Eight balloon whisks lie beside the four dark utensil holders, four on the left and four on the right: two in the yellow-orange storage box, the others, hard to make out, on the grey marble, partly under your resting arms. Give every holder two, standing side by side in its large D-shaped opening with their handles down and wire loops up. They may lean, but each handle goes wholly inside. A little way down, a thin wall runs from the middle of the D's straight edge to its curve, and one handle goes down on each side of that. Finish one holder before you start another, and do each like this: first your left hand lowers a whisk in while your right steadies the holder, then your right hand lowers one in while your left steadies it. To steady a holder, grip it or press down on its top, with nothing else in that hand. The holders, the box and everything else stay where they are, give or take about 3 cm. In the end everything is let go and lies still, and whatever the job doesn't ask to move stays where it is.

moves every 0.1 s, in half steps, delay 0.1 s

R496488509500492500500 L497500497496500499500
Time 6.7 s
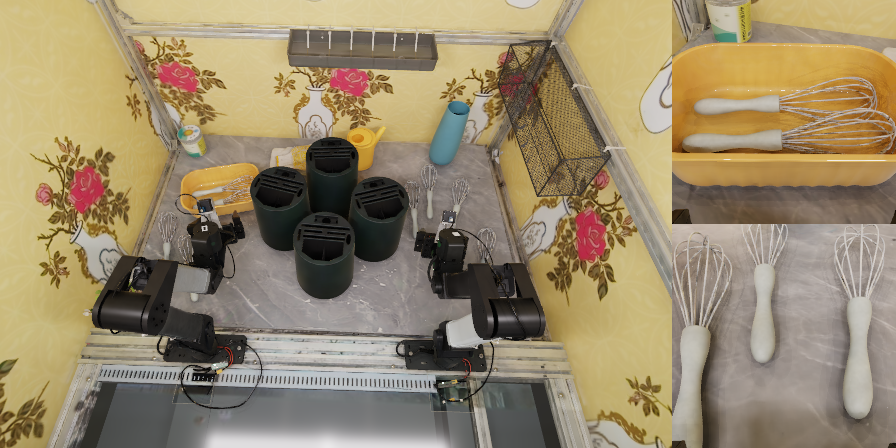C557 R575721386515548586599497485088 L414711393484531594598497518089

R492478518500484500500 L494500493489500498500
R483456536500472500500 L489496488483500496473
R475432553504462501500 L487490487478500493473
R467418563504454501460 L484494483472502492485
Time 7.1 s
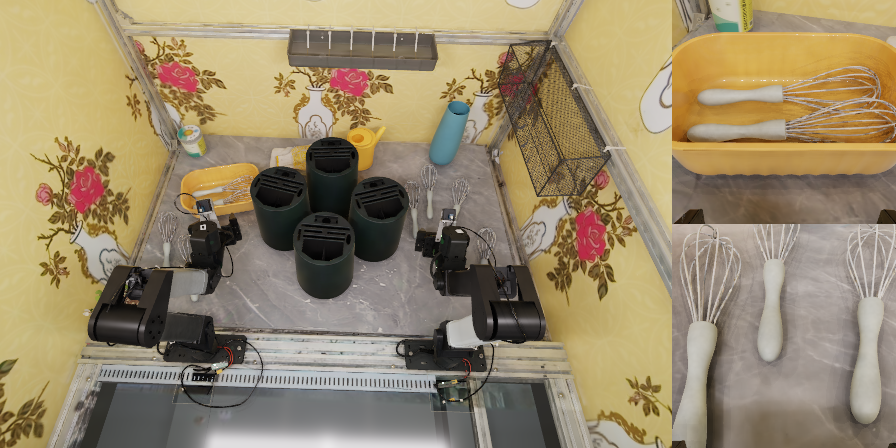C557 R575722387510551585599497490088 L414711392484535592598498518076

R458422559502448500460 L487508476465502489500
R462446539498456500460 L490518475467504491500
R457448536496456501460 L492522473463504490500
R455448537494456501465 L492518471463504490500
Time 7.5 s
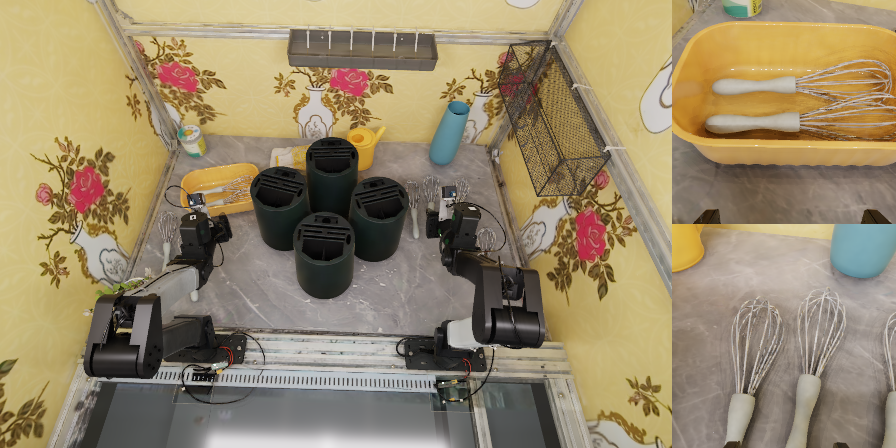C557 R571708398490548587599498512030 L410708390485547587598496519062

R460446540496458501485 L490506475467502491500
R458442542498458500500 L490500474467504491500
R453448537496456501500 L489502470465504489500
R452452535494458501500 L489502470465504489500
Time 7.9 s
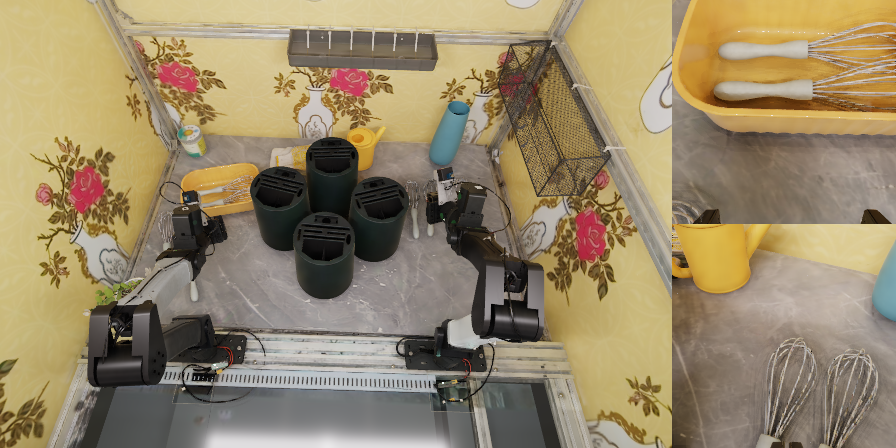C557 R565699405474548584595499531001 L407709387487561578598495521062

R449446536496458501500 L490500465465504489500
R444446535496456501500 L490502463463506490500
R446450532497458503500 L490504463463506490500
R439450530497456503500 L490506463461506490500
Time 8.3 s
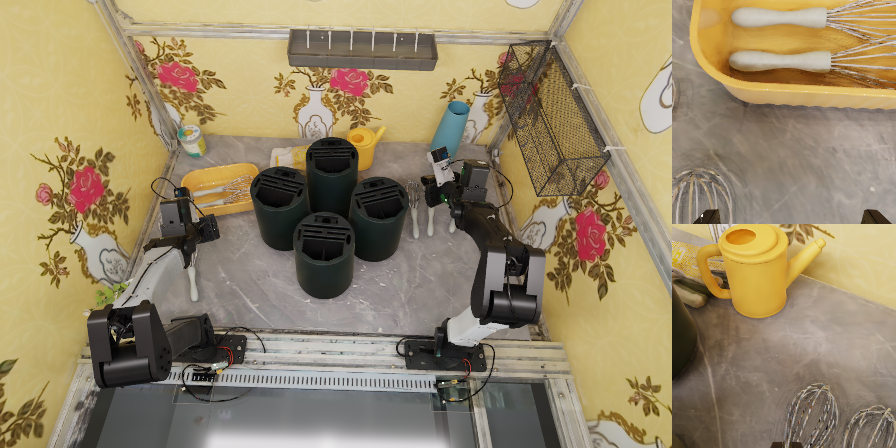C557 R560690413459548577588499548001 L404708383490573568597493522062

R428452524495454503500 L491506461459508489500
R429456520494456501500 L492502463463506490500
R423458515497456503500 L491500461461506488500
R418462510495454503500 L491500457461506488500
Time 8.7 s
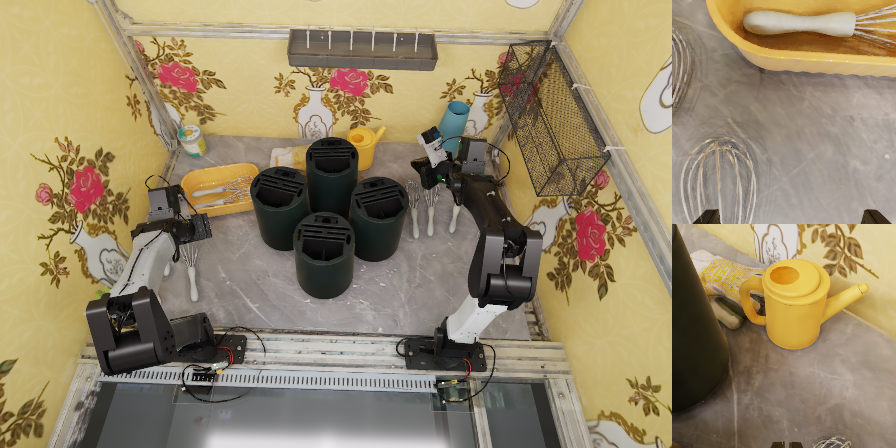C557 R551682420444548568577499564001 L401708379493584554597493523062

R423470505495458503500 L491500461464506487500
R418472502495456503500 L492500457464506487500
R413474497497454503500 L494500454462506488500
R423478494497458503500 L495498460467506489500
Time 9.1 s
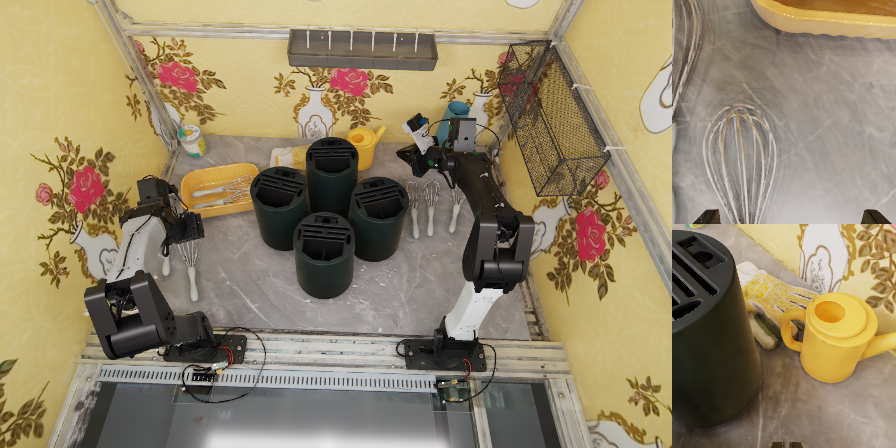C557 R540677423432549555563500578001 L398707375498592539597492524062

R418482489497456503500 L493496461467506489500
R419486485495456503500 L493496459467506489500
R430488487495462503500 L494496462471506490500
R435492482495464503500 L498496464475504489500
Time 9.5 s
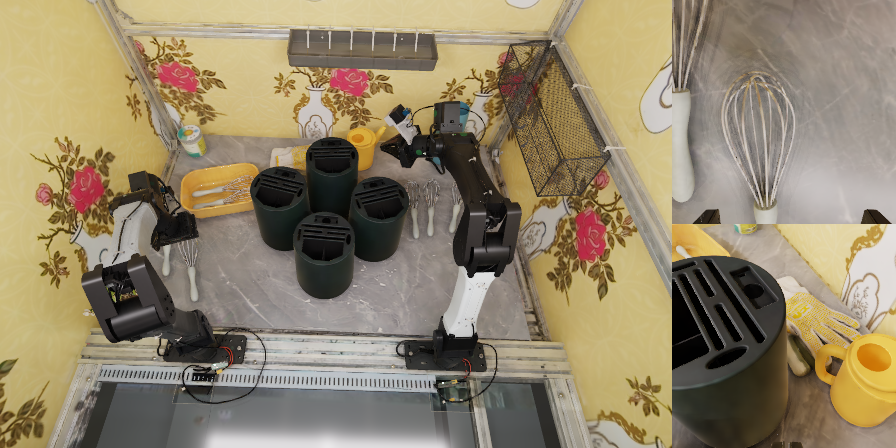C557 R528674425423548541546499589001 L395707371501597525597492525062

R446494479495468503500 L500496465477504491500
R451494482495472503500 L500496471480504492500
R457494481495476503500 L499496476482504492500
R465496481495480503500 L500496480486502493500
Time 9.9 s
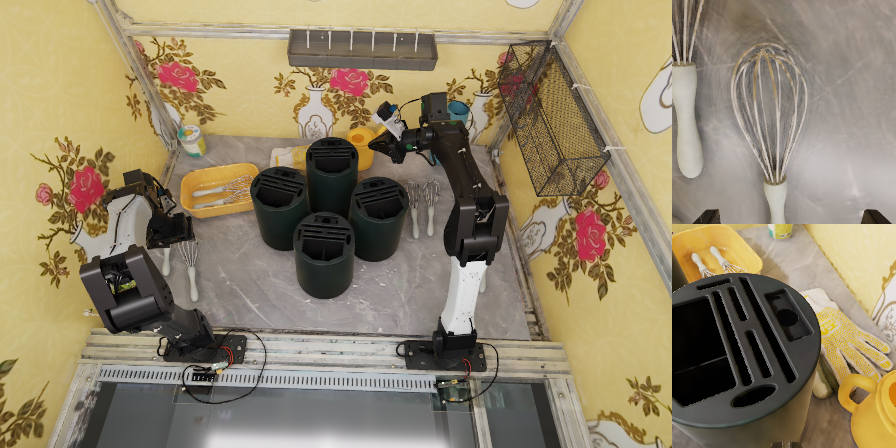C557 R521672425418549530534499594001 L394707368504599515597492524062

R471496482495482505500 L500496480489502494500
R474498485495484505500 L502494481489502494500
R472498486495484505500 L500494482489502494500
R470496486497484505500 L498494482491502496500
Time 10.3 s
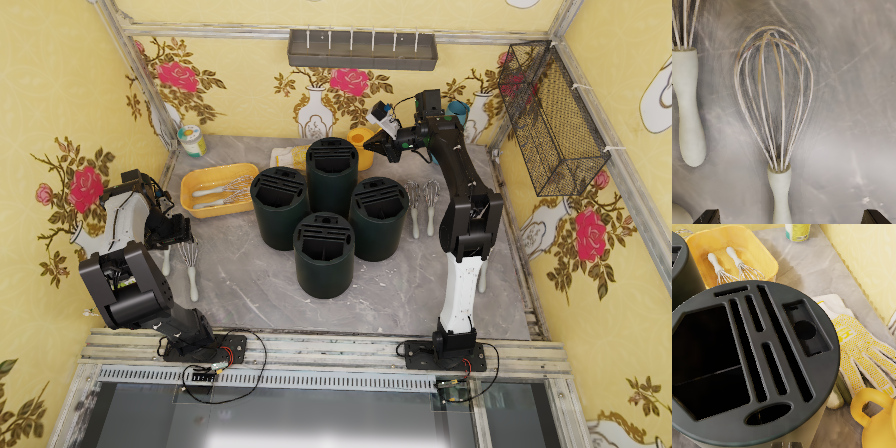C557 R518672424416549525529500596001 L394707366506599512597491524062

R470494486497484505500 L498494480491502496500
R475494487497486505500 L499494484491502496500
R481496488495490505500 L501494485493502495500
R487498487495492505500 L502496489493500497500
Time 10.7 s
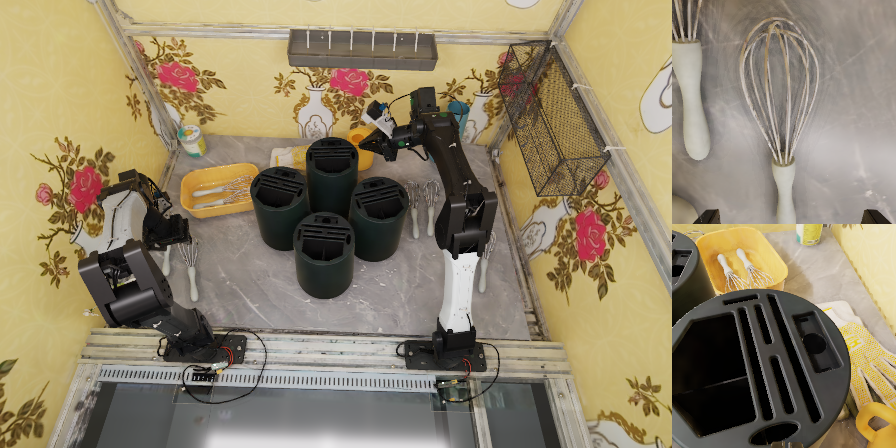C557 R515672424415549521524499597001 L393706365507599509597491524062

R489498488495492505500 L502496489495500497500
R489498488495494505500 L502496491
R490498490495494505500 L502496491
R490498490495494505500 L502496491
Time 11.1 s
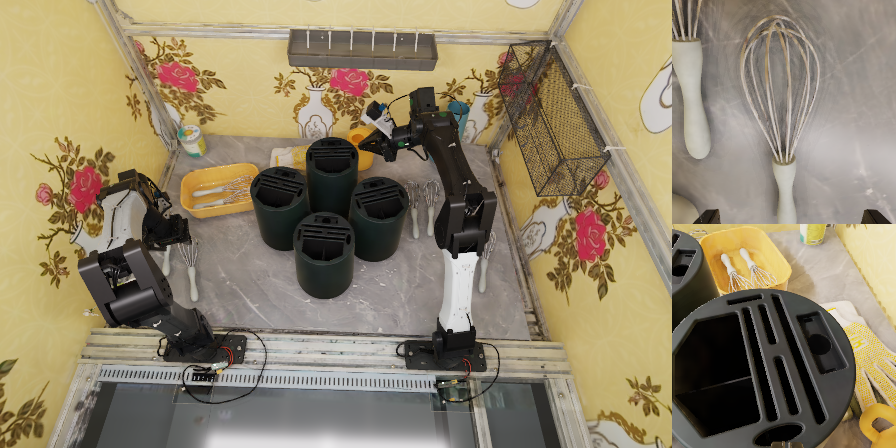C557 R514672424415549520523500597001 L393706365507599509597491524062

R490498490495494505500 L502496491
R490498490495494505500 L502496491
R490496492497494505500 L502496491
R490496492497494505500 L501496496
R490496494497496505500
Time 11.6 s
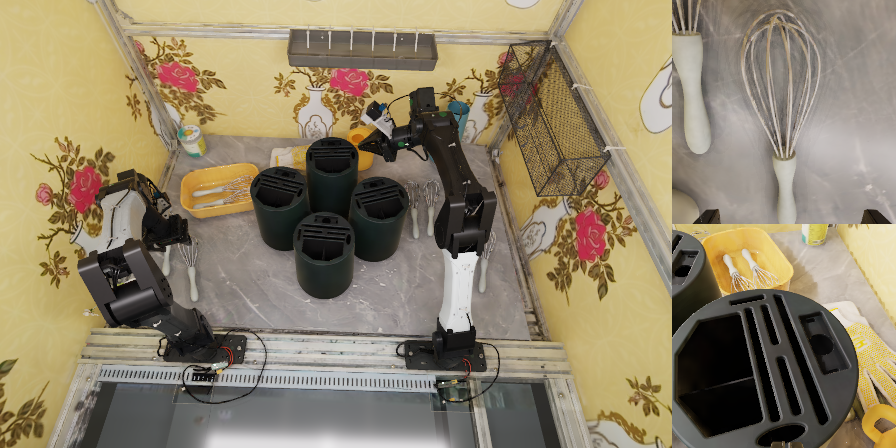C557 R514672424415548519522500597001 L393706364507599508596491525062

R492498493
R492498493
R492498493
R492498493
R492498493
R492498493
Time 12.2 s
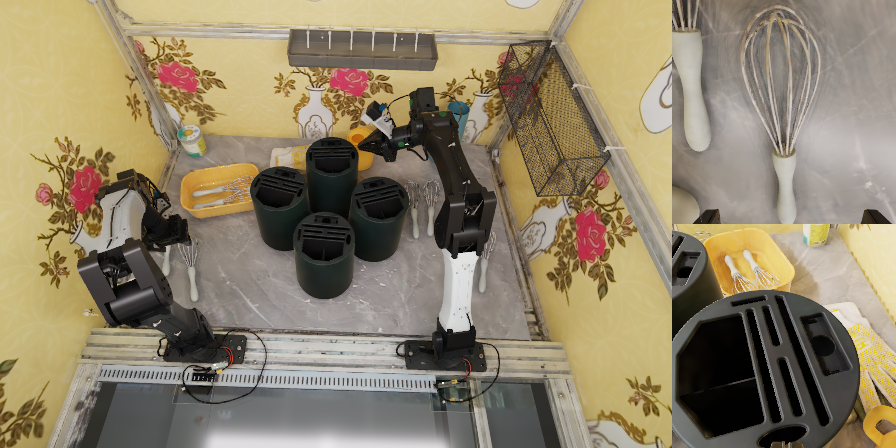C557 R514672423414548519522501598001 L393706364508599507597491524062

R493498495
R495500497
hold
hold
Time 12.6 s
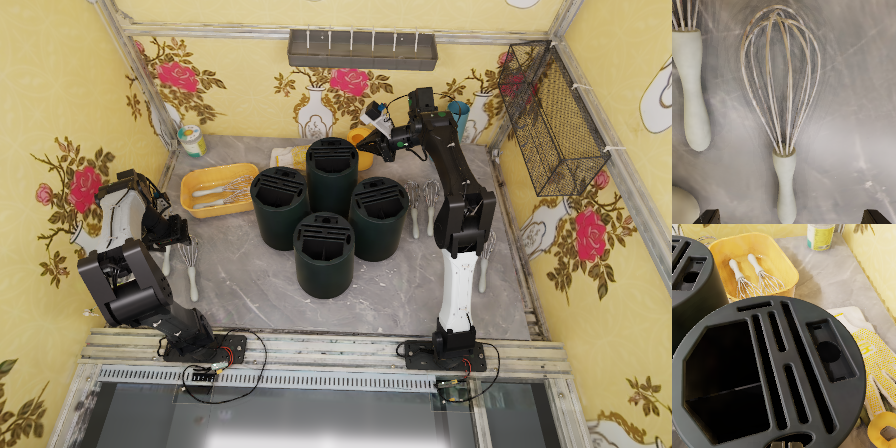C557 R513671423414547518521501598001 L393706364508599507597491524062

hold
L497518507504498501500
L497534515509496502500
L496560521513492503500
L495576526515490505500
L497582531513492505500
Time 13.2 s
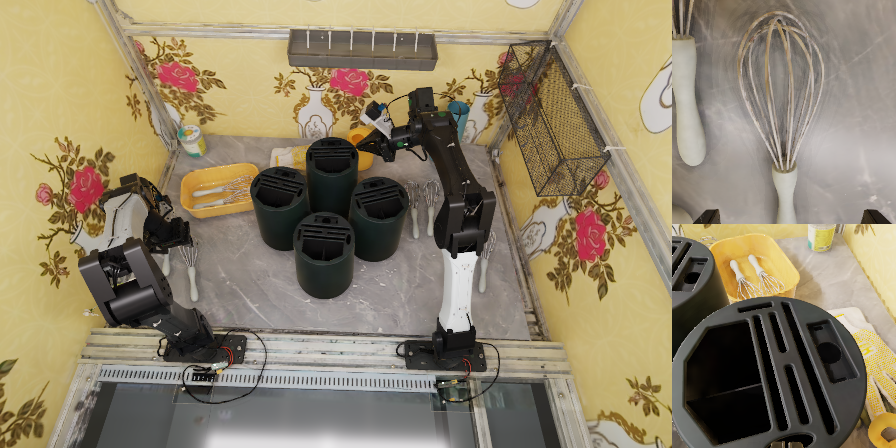C557 R513671423413547518521501598001 L393710365508599509596490525062

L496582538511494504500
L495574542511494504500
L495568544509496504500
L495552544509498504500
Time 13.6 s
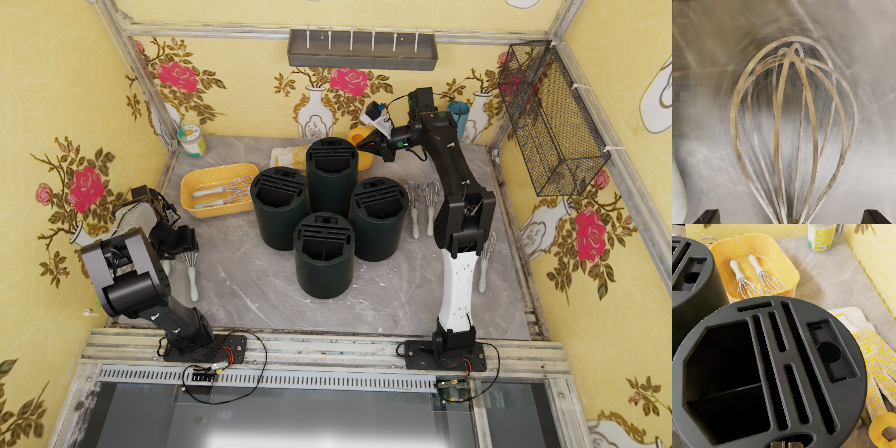C557 R513672423413547518521502598001 L392724368507599511596490528062

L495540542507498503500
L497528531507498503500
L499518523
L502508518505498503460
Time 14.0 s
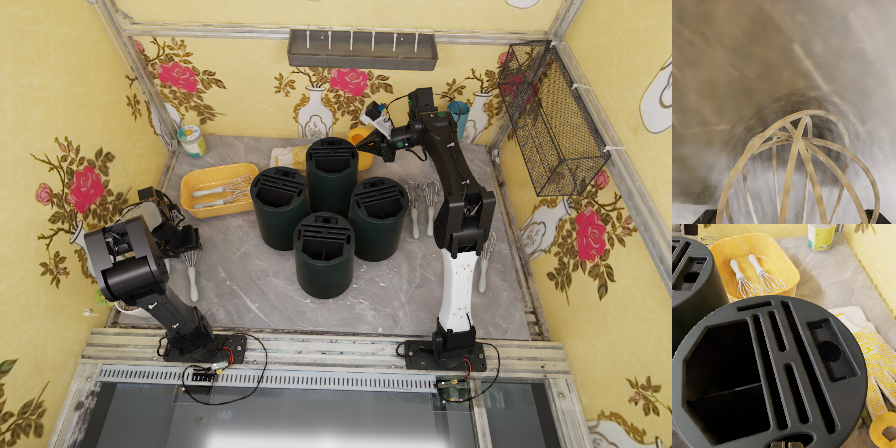C557 R513672423413547517521502598001 L391730373506599513596490528062

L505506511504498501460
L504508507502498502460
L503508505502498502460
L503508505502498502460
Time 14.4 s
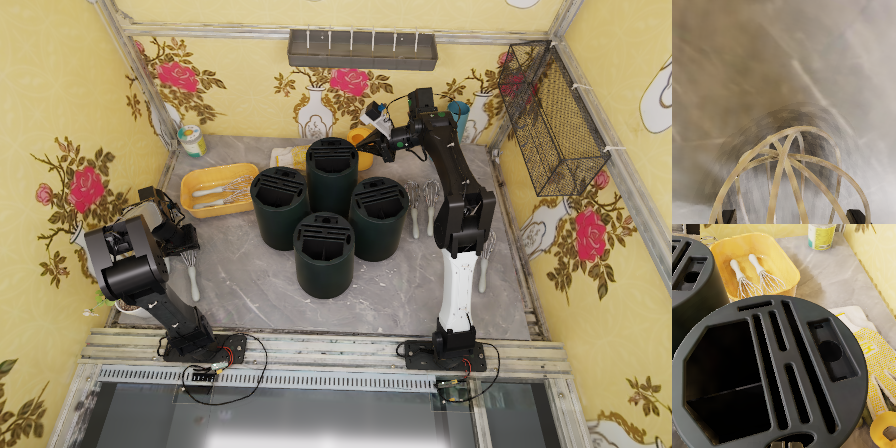C557 R513672423413547517521502598001 L391730374506599514596490528047

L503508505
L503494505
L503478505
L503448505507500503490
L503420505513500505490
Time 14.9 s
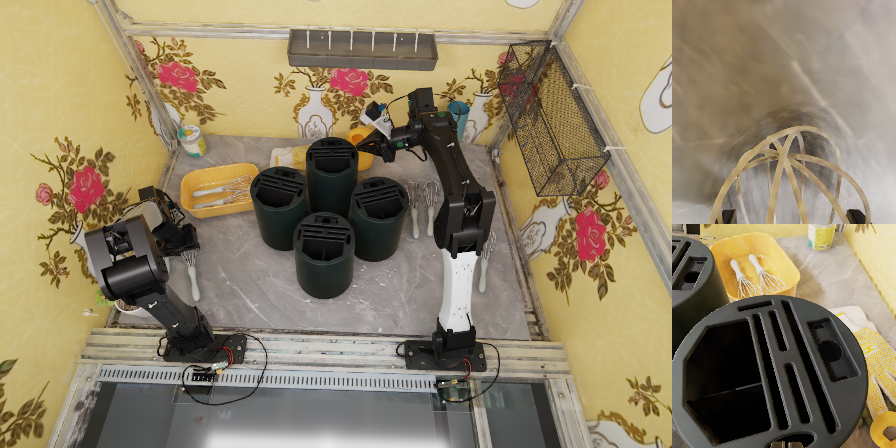C557 R513672423413547517521502598001 L391729374506599514595490528047

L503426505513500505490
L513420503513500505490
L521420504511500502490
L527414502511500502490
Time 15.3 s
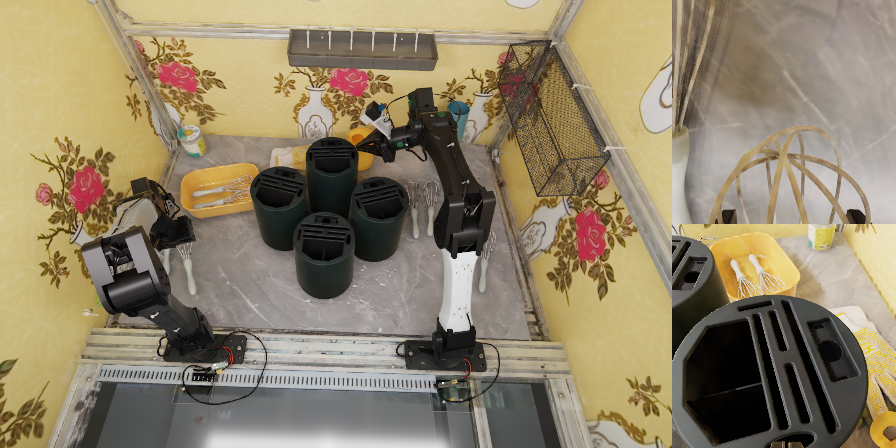C557 R513672423413547517521502598001 L391719375503598521596491528047

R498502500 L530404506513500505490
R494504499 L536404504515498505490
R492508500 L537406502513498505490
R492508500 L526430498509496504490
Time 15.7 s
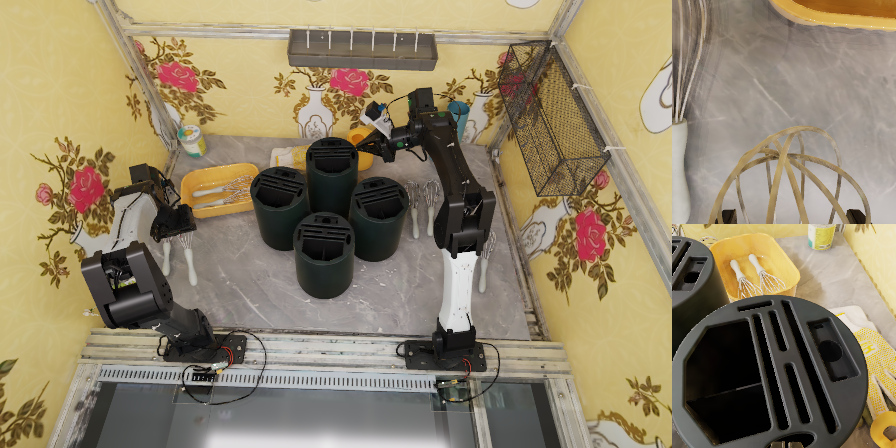C557 R513672423413547517521502598001 L395707378502596527596491525047

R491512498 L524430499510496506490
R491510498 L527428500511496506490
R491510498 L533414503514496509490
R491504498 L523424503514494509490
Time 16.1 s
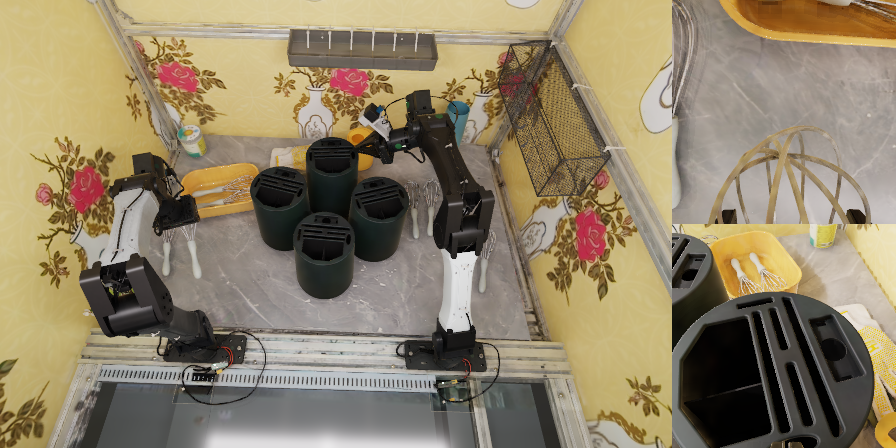C557 R512674423413547517521503598001 L400697379502595532597490524047

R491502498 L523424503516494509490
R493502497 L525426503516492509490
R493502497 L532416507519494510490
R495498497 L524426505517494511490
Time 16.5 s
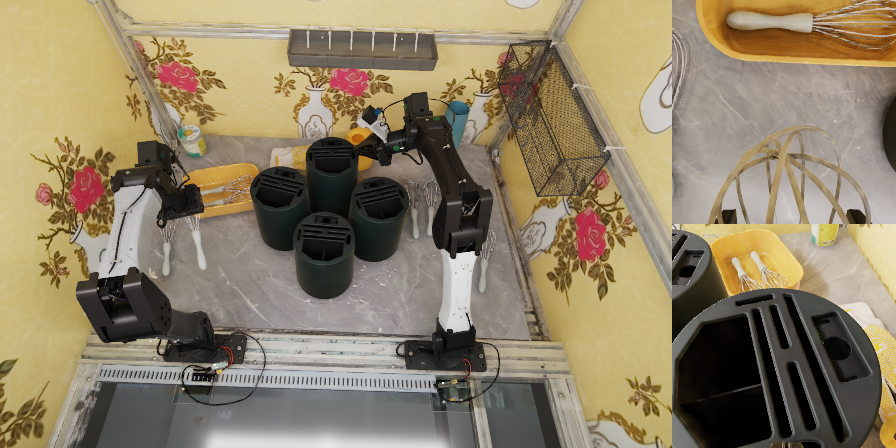C557 R511676423413547516520504598001 L407685381500592540597490522047

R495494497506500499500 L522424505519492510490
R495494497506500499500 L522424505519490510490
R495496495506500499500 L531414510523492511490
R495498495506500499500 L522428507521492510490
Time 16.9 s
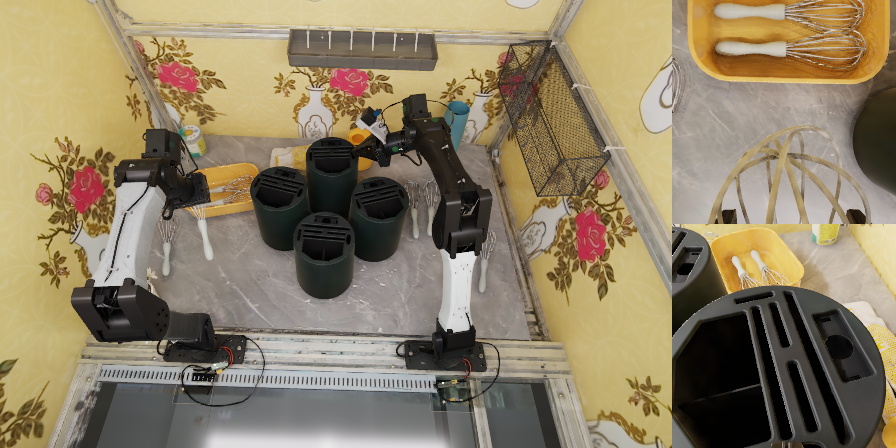C557 R511677423413547516520504598001 L412676383498589545597491521047

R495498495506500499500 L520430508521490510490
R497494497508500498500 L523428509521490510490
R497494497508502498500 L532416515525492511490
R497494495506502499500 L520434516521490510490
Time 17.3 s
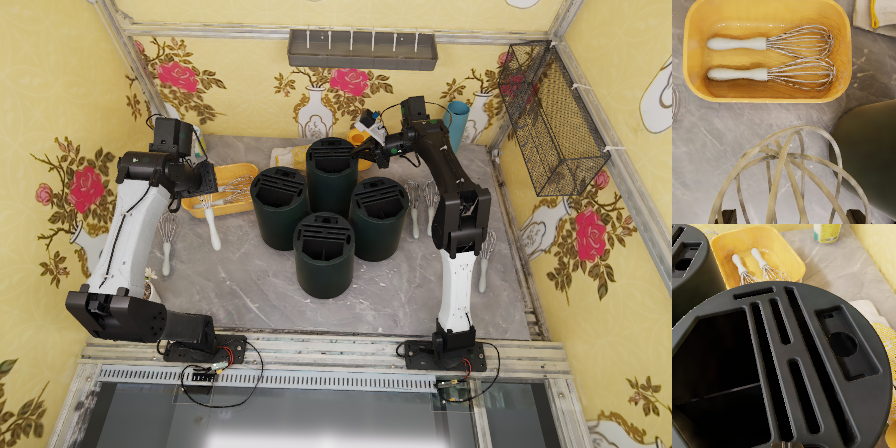C557 R510678423413547515520505598001 L419665385496584554598492519047

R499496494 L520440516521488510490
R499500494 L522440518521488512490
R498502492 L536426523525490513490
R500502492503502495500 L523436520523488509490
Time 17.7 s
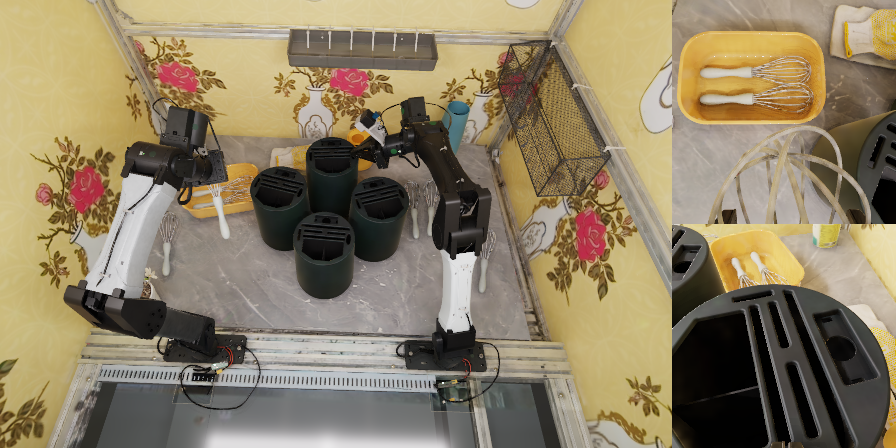C557 R510678423412545516520503598001 L427654388494578562598494518047

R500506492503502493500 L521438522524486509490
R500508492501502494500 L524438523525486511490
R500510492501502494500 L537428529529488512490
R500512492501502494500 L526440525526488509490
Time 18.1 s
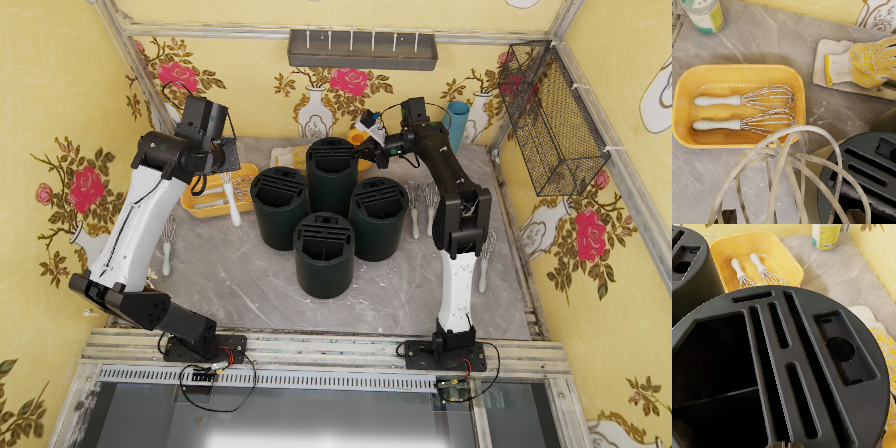C557 R510678423412545516519503598001 L435646391491571570598496517047

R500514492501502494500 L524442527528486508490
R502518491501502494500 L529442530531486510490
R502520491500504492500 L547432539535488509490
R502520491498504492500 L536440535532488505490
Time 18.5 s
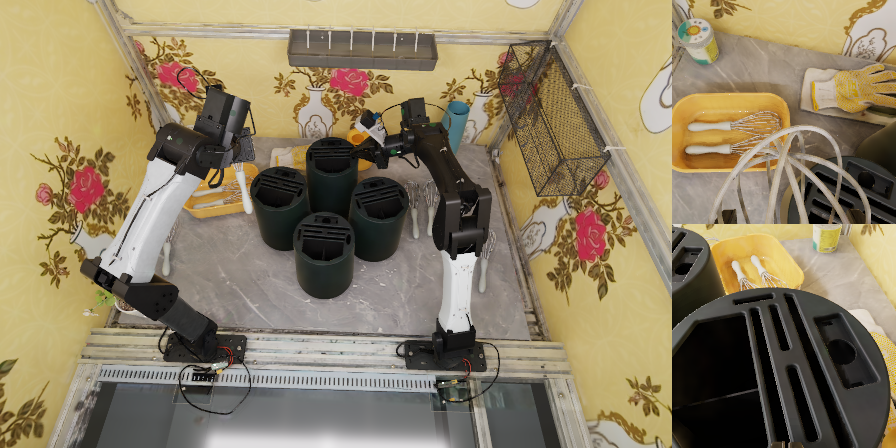C557 R509678423412544516519502598001 L443639395488564576599498517047

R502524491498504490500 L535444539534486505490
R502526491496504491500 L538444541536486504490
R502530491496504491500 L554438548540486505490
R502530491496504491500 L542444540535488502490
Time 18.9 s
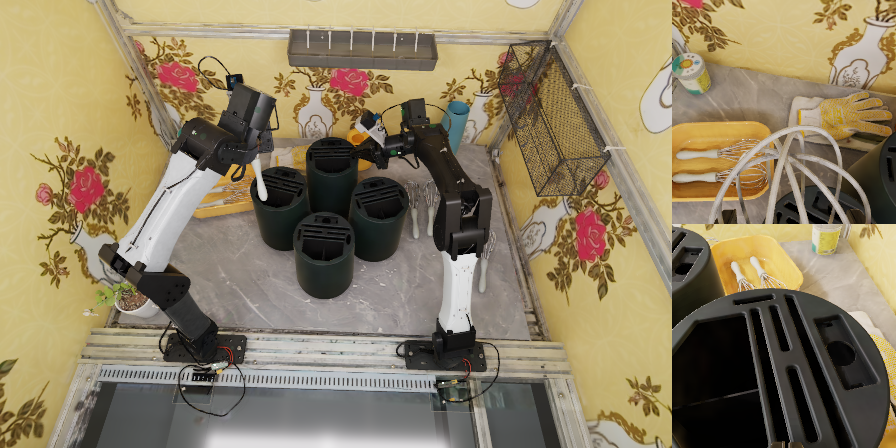C557 R509678423411543517519500598001 L452635400486555582599500517047

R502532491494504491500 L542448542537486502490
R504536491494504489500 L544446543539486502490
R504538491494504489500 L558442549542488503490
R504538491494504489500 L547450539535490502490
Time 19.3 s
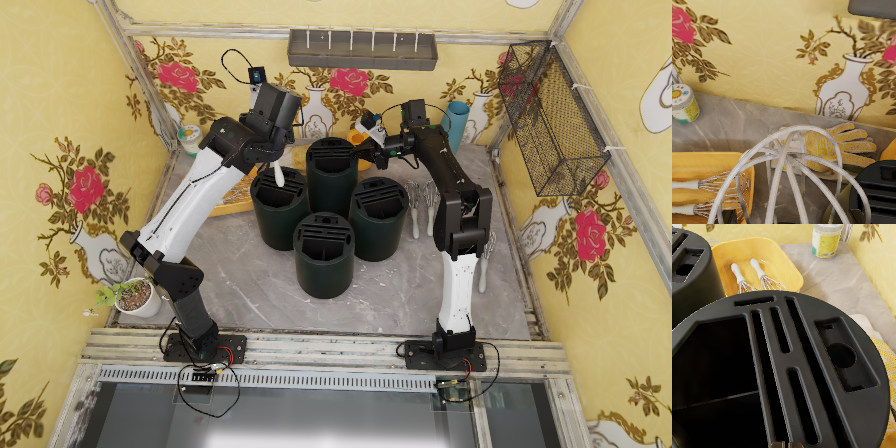C557 R509678423411542517518499598001 L460632406483546587598500519047

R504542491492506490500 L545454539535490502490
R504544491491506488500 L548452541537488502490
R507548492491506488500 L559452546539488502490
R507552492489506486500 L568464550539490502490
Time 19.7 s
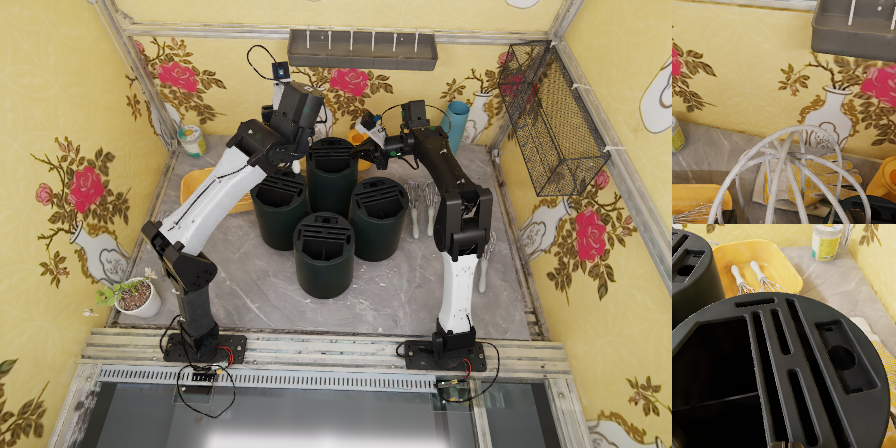C557 R509678423410541517518498598001 L471630414482532593598500519047

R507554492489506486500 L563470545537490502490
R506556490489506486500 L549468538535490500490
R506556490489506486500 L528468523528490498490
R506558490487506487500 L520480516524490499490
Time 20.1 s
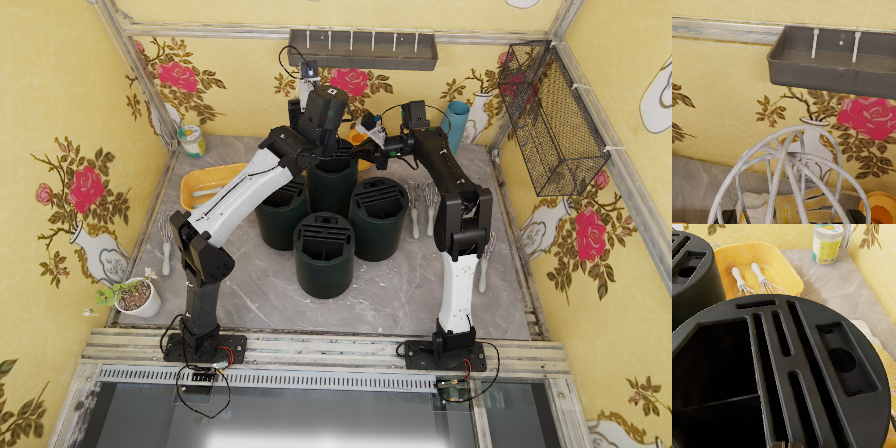C557 R509678423410540517517497598001 L482629421481519596598500519047

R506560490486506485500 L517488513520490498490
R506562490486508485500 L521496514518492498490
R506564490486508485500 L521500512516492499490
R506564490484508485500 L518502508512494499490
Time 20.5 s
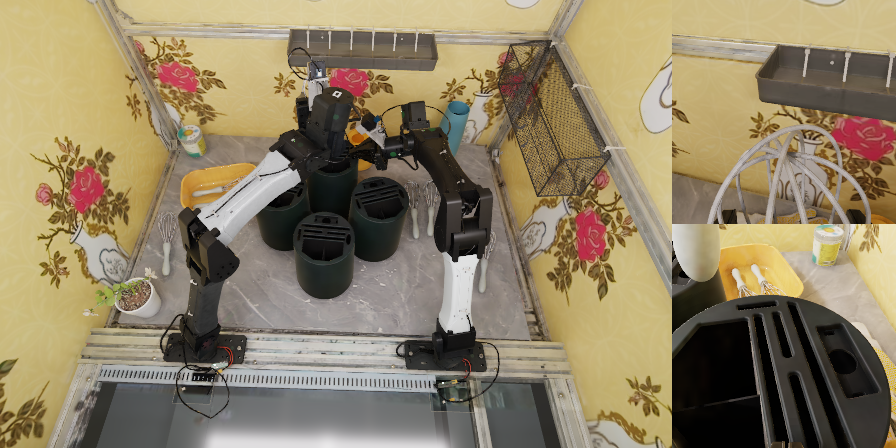C557 R509678423410540517517497598001 L485628424480513597598499521047

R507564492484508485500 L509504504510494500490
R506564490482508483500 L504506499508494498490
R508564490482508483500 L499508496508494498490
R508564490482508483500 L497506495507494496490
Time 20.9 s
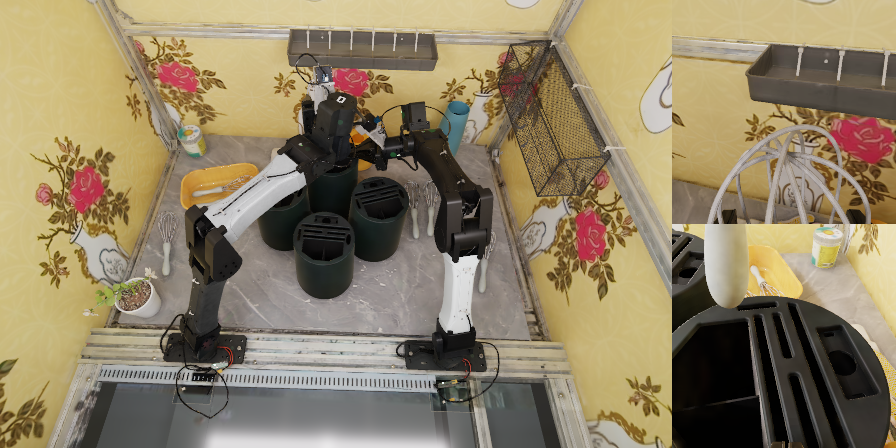C557 R509678423410539517517495598001 L488631426479510597598500521047

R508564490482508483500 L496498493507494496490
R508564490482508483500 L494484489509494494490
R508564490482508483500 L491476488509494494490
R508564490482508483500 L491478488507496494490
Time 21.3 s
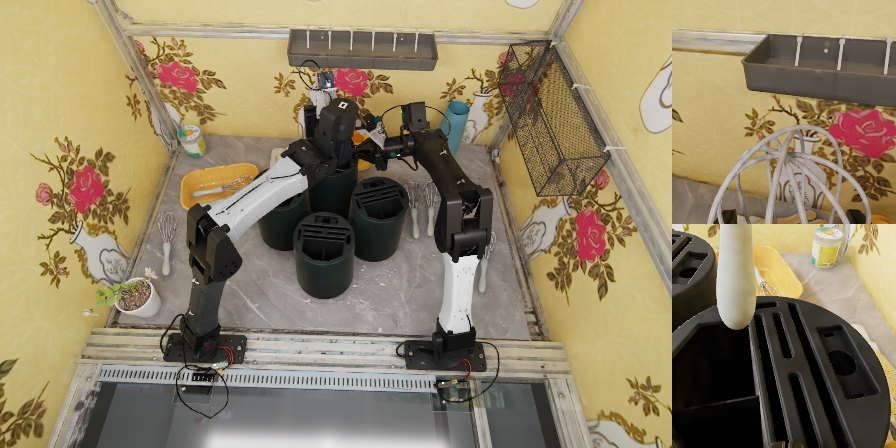C557 R509678423410539517517495598001 L488635426479510597598501521047

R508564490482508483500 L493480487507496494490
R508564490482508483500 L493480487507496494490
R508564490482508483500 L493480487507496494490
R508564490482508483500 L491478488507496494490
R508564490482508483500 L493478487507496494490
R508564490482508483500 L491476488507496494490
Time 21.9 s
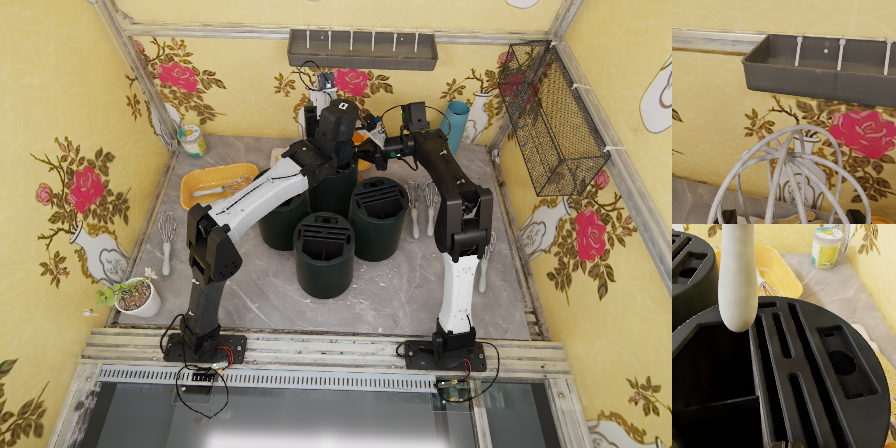C557 R509678423410539517517495598001 L489635426479510597598501522047

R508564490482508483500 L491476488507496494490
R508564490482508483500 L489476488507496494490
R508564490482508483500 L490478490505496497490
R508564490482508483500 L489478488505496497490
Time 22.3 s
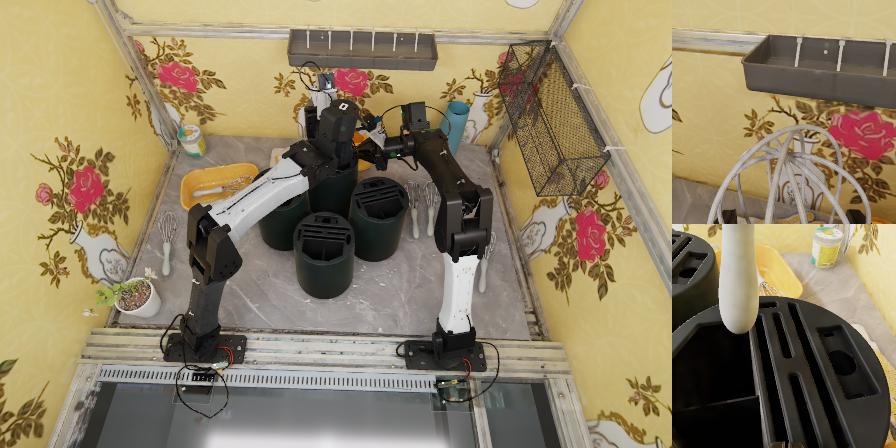C557 R509678423410539517517495598001 L489635426478509597598500522047

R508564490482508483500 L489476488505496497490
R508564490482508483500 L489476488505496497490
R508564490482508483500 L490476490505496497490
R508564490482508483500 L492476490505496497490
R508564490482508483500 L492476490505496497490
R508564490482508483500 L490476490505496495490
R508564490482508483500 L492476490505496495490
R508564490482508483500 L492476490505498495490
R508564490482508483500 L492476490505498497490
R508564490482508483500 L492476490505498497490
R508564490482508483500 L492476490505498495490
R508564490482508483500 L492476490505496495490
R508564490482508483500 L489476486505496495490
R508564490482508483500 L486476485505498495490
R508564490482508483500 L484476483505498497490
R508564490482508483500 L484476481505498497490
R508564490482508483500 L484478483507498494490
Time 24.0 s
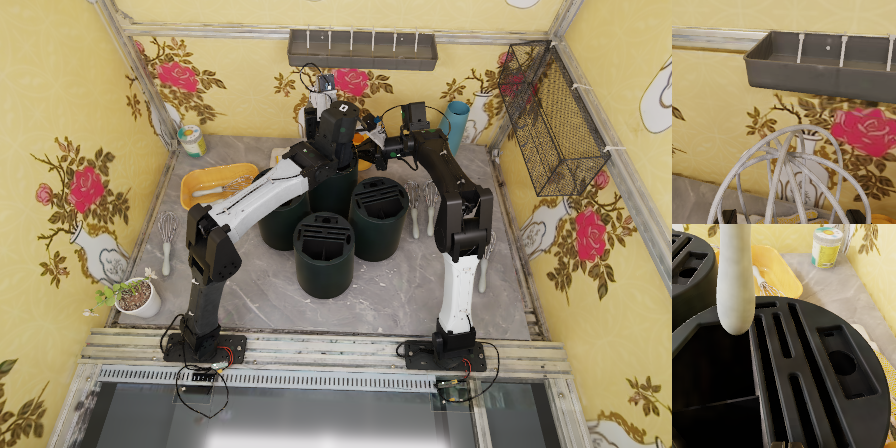C557 R509678423410539517517495598001 L488636426478510597597501522047

R508564490482508483500 L486480485508498492490
R508564490482508483500 L488494482507498492490
R508564490482508483500 L492506481507498492490
R508564490482508483500 L494518481508498492490
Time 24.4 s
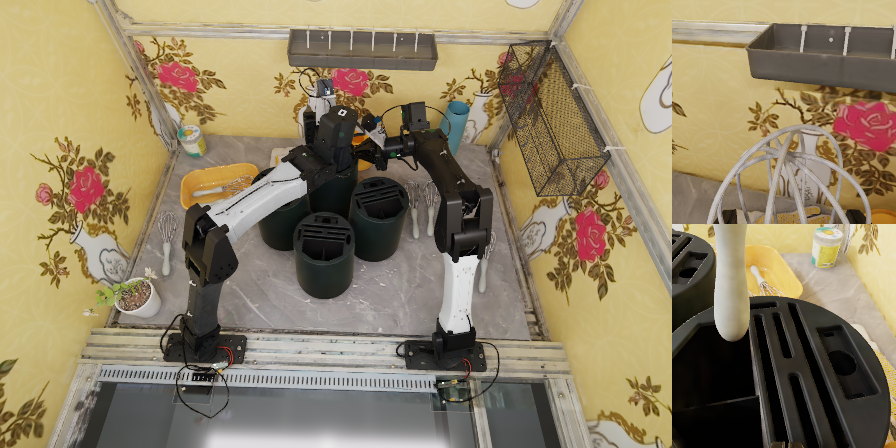C557 R509678423410539517517495598001 L488639425478510597597502522047

R508564490482508483500 L494524481510496492490
R508564490482508483500 L493530479510496490490
R508564490482508483500 L493534479512496489490
R508564490482508483500 L493536477513496487490
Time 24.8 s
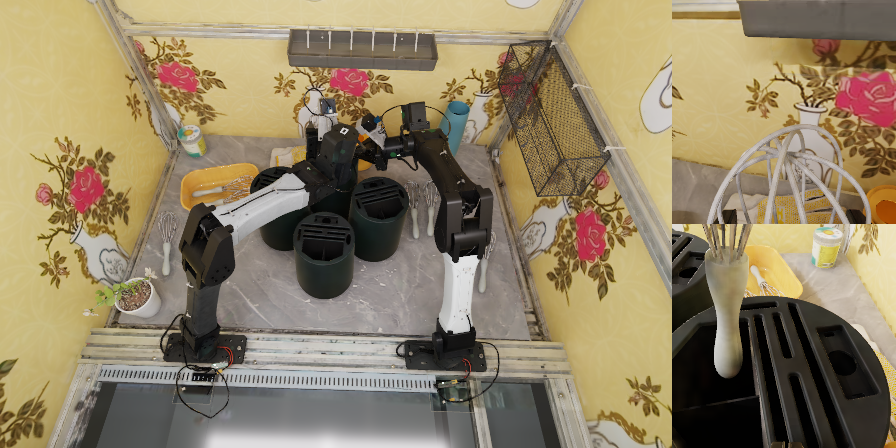C557 R509678423410539517517495598001 L488652424478512597598505522047

R508564490482508483500 L493536477513496487490
R508564490482508483500 L493520479513496485490
R508564490482508483500 L493522479515496484490
R508564490482508483500 L495530479515494484490
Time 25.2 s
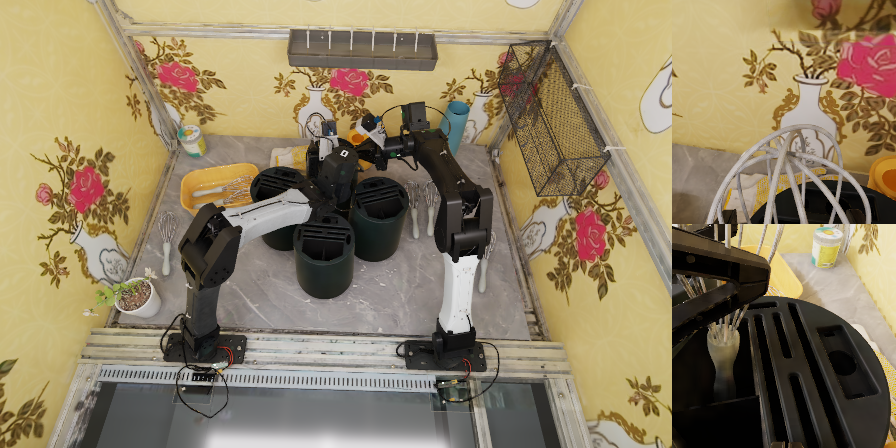C557 R509678423410539517517495598001 L489664421478512597598506521047

R508564490482508483500 L494520483513494487490
R508564490482508483500 L497516484512494487490
R508564490482508483500 L497520488510496490490
R508564490482508483500 L496526491507496492490
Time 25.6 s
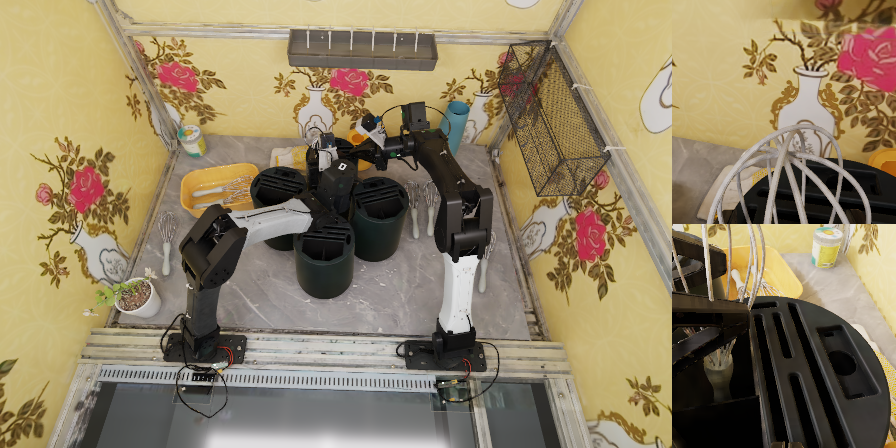C557 R509678423410539517517495598001 L489670419478509597598501522047

R508564490482508483500 L498526492505496495490
R508564490482508483500 L499514496505496495514
R508564490482508483500 L499508496503496495505
R508564490482508483500 L499508496
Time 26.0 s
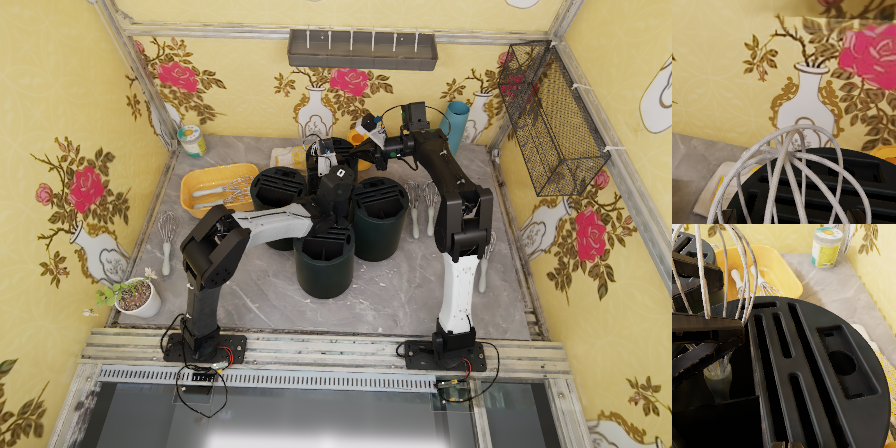C557 R509678423410539517517495598001 L488672418478508597598499522051

R508564490482508483500 L499508496
R508564490482508483500 L499508496
R508564490482508483500 L499508496
R508564490482508483500 L500508498
R508564490482508483500 L500508498502496498514
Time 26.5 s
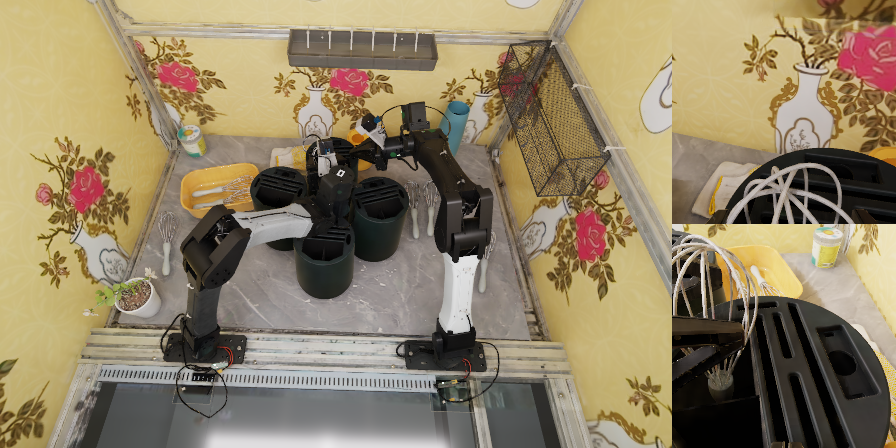C557 R509678423410539517517495598001 L488672418479508597598499522052

R508564490482508483500 L498508498502496500514
R508564490482508483500 L498508498502496500508
R508564490482508483500 L500508498
R508564490482508483500 L500510498
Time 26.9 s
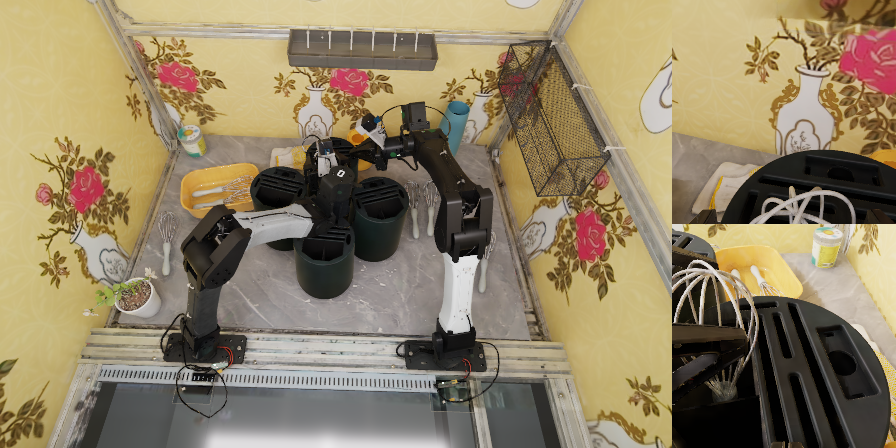C557 R509678423410539517517495598001 L488672418478507597597498523065

R508564490482508483500 L500512498
R508542490482508483500 L501500494
R508518490482508483500 L502492489
R514486491484508483500 L506472472
R523460493487506487500 L510452455
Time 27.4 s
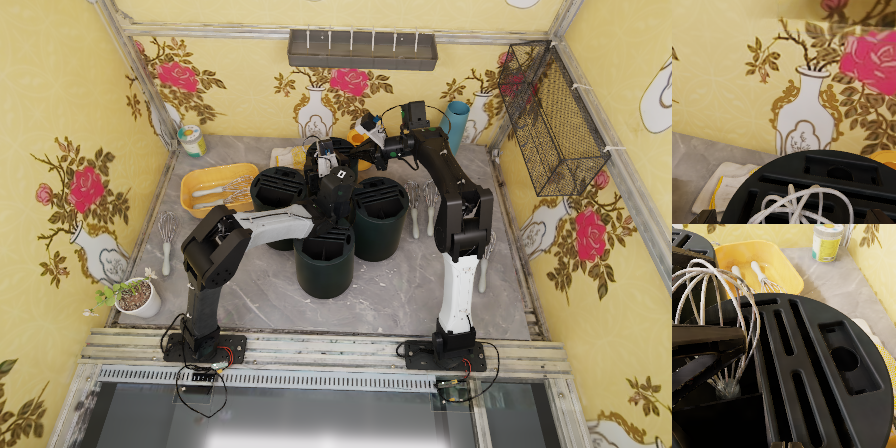C557 R509678423410541517518497598001 L488672418477507597597497523065

R531446493489510486500 L506436452498508500500
R541450491487514487500 L496418454500514498500
R551476491480522482540 L483418469498524498500
R559496497472530477540 L483438477493536504500
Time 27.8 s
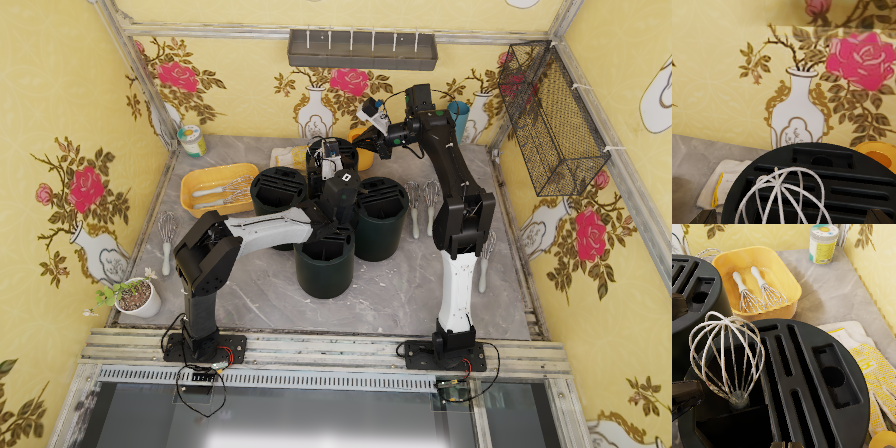C557 R511666422413545519521500598010 L491665410482508598598499518065

R564516500466536475540 L485466489488546509460
R566522502465540473522 L484482500485552514460
R572534501463544471512 L483488508485556516460
R577542504463548471500 L486490509485560516479
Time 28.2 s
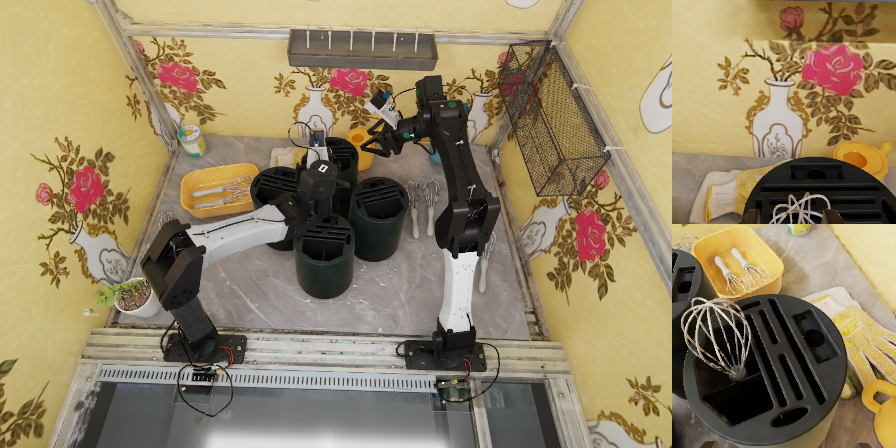C557 R518664422419554524533508594060 L488658409497511599600500503026

R580548503464548469500 L490492510487564515490
R582550500466550468500 L492496510487566513500
R584552498469548470500 L494502510487568513500
R583554494469550470500 L497506507487570513500
